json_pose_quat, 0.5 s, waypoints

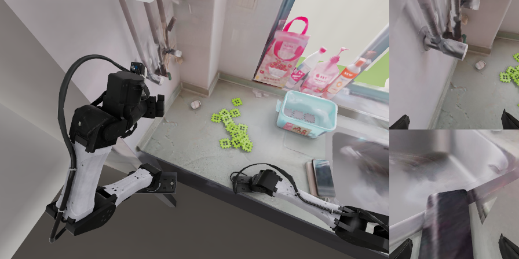R -243 -788 44, 50 -68 -54, -78 -62 5, 90. L 191 193 377, 81 -5 -59, -10 -99 -4, 92. Camera -175 29 828, 49 2 -87, 1 -100 -1
{"right": {"position": [-0.243, -0.788, 0.044], "rotation": [0.229, 0.794, -0.371, 0.424], "gripper": 0.090}, "left": {"position": [0.191, 0.193, 0.377], "rotation": [0.002, 0.890, -0.053, 0.452], "gripper": 0.092}}

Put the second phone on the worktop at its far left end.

{"right": {"position": [-0.235, -0.787, 0.011], "rotation": [0.197, 0.787, -0.389, 0.436], "gripper": 0.092}, "left": {"position": [0.192, 0.193, 0.377], "rotation": [0.002, 0.890, -0.054, 0.452]}}
